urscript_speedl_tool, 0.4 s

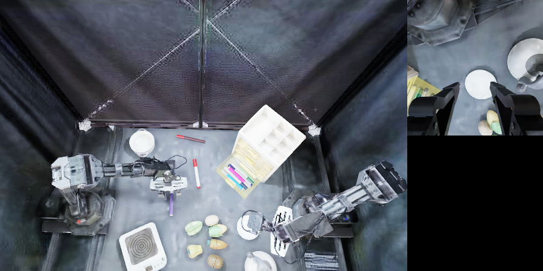R 289 941 84, 10 99 11, -28 13 -95, 42. L -116 1101 233, 3 97 -26, -100 2 -5, 42. Camera 1134, 2 90 44, 100 -3 0

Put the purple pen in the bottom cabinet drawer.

speedl(in_tool([0.000, 0.000, 0.000, 0.00, 0.00, 0.00]), a=5) # right
rq_move(83) # right
speedl(in_tool([-0.002, 0.000, 0.027, 0.00, 0.00, 0.00]), a=5) # left
rq_move(84) # left
